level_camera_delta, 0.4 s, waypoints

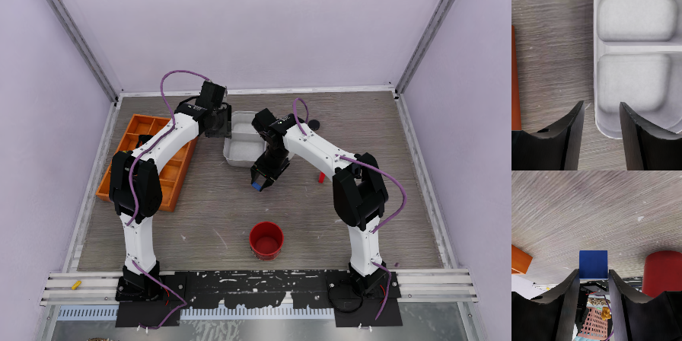R -23 847 427, -26 96 -5, 78 18 -60, 28. L -141 839 615, 14 81 57, 99 -11 -10, 36. Camera 952, -3 87 49, 100 4 0

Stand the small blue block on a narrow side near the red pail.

R478537450466515507472 L500500500500500500501
